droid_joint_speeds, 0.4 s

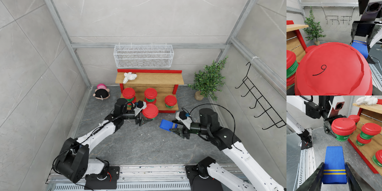R joints 26 46 50 -37 -37 -20, 180 -103 266, 33 83 -44, 92 -38 -3, 49. L joints -27 78 47 13 55 14, 268 18 245, 12 -98 -17, -99 -12 2, 77. Camera -118 64 879, 64 -1 -77, -1 -100 0

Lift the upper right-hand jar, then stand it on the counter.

[-0.06, -0.02, 0.05, -0.09, -0.06, -0.04, 0.93, 0.01, 0.00, 0.01, -0.02, 0.01, 0.01, 0.62]
